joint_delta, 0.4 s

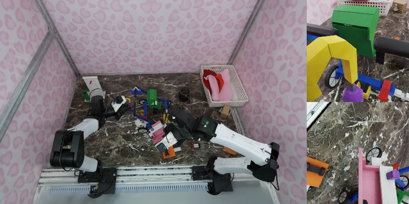R joints 60 64 66 -58 -7 -73, 126 -50 232, 17 54 -82, 67 55 50, 4. L joints -4 83 37 17 53 30, 341 145 162, 45 -84 -30, -89 -45 -8, 15. Camera -178 11 986, 55 -1 -83, -2 -100 0

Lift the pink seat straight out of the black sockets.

R498536527436431384496 L499510513506493495485
